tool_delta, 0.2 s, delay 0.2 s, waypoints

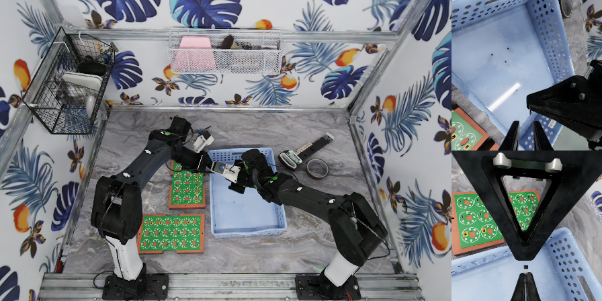R 11 848 457, -66 60 44, 29 -33 90, 2. L -31 828 461, 72 70 -3, 64 -68 -37, 15. Camera 981, 2 84 55, 100 -2 0

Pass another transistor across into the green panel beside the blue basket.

R502502500499499501498 L504505495500501502501
